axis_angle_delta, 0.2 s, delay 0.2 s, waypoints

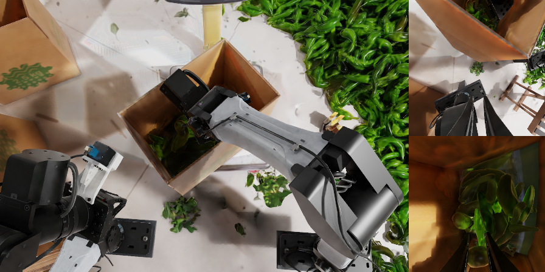R 295 53 226, 30 12 -95, -82 -47 -32, 30. L 74 188 364, 27 -32 -91, -36 -91 22, 19. Camera 52 -1 905, 28 6 -96, 7 -100 -4

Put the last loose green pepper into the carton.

right position: -1.0 -0.1 13.0; rotation: 0.22 -0.91 0.35 1.2; gripper: 3.0
left position: 0.0 0.0 0.0; rotation: -0.04 -0.92 0.40 0.8; gripper: 1.8
